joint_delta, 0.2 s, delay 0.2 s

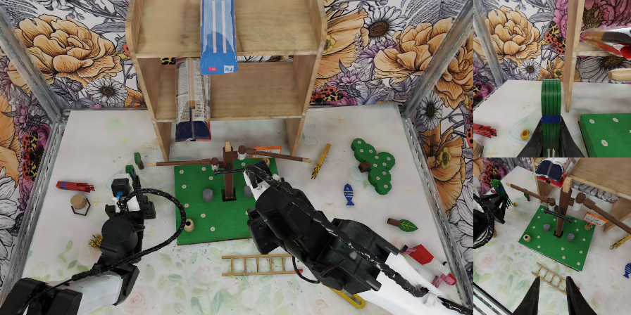R joints 52 81 88 -54 15 15, 264 -39 298, 63 36 -69, 50 -87 0, 30. L joints -16 90 23 64 -20 0, 402 249 162, 100 8 -6, 8 -100 -1, 14. Camera -8 14 926, 53 -2 -85, -2 -100 1

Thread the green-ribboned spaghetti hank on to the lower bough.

R500500500500500500499 L471540524588473514496
